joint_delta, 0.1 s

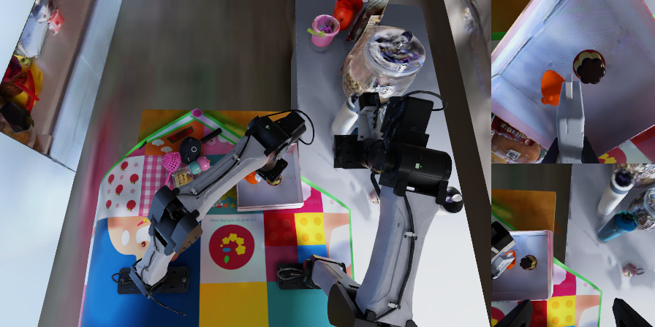R joints -14 77 99 -83 -6 -12, 281 -277 303, 49 0 -87, 0 -100 0, 71. L joints -48 124 120 -83 0 -7, 288 -92 128, 4 -3 -100, -67 -75 0, 15. Camera 43 -26 889, 33 -2 -94, -2 -100 1

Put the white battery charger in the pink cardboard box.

L451462472562506419485
